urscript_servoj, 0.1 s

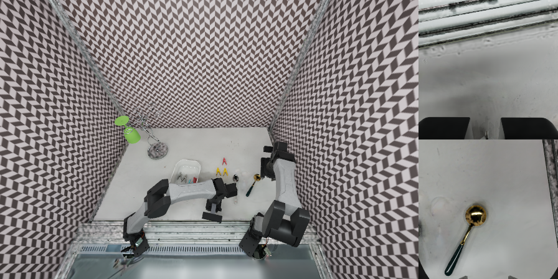R joints -68 77 66 -62 -1 -9, 229 -386 136, 29 -8 -95, -18 -98 3, 48. L joints -19 131 107 -72 -3 117, 173 -98 27, 2 12 -99, 18 98 12, 3. Camera -113 -88 881, 64 2 -77, 0 -100 -2
servoj([-1.1898, 1.3442, 1.1488, -1.0755, -0.0233, -0.1549]) # right
rq_move(90) # right
servoj([-0.3317, 2.2800, 1.8616, -1.2586, -0.0574, 2.0456]) # left
rq_move(246) # left

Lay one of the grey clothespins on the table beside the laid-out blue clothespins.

rq_move(91) # right
servoj([-0.3404, 2.2924, 1.8465, -1.2541, -0.0566, 2.0452]) # left
rq_move(255) # left
